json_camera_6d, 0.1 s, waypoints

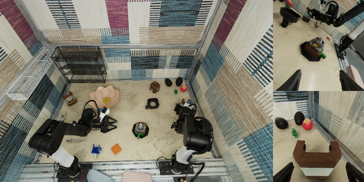R 369 117 944, 45 -45 77, 89 34 -31, 92. L -142 220 844, 99 6 13, 11 28 -95, 67. Camera 893, -1 -64 -77
{"right": {"position": [0.369, 0.117, 0.944], "rotation": [0.121, -0.824, -0.554, 0.886, 0.341, -0.315], "gripper": 0.092}, "left": {"position": [-0.142, 0.220, 0.844], "rotation": [0.096, -0.959, -0.267, 0.110, 0.277, -0.955], "gripper": 0.067}}

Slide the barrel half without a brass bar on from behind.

{"right": {"position": [0.376, 0.095, 0.947], "rotation": [0.107, -0.797, -0.594, 0.888, 0.346, -0.303], "gripper": 0.093}, "left": {"position": [-0.142, 0.220, 0.844], "rotation": [0.093, -0.959, -0.267, 0.117, 0.277, -0.954], "gripper": 0.066}}
